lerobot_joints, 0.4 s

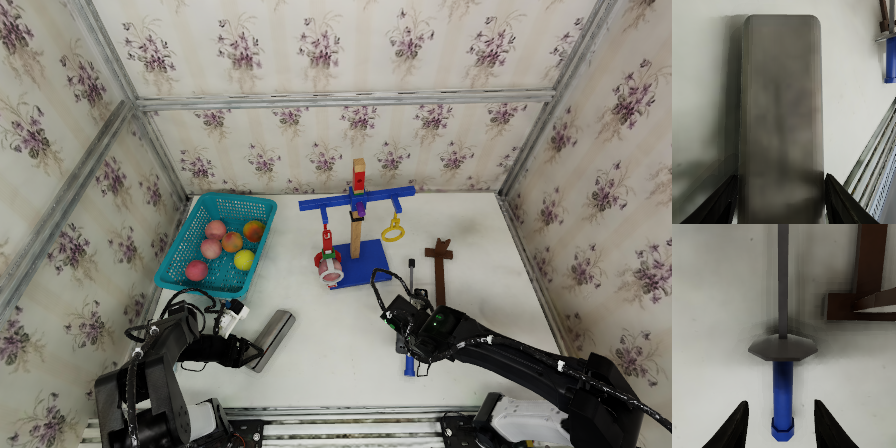R joints 48 74 47 -52 14 56, 187 -157 79, 31 -4 -95, -14 -99 0, 45. L joints 21 77 31 -50 46 43, 185 246 50, 18 -70 -69, -40 -69 60, 61. Camera -113 27 923, 63 0 -78, -2 -100 -1
{"right_j1.pos": 47.5, "right_j2.pos": 74.4, "right_j3.pos": 46.5, "right_j4.pos": -52.3, "right_j5.pos": 14.1, "right_j6.pos": 55.6, "right_grip.pos": 48, "left_j1.pos": 21.3, "left_j2.pos": 77.3, "left_j3.pos": 30.8, "left_j4.pos": -50.4, "left_j5.pos": 45.6, "left_j6.pos": 43.4, "left_grip.pos": 65}

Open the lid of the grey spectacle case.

{"right_j1.pos": 47.5, "right_j2.pos": 74.4, "right_j3.pos": 46.5, "right_j4.pos": -52.3, "right_j5.pos": 14.1, "right_j6.pos": 55.6, "right_grip.pos": 49, "left_j1.pos": 27.4, "left_j2.pos": 93.9, "left_j3.pos": 37.9, "left_j4.pos": -62.6, "left_j5.pos": 52.0, "left_j6.pos": 56.0, "left_grip.pos": 61}
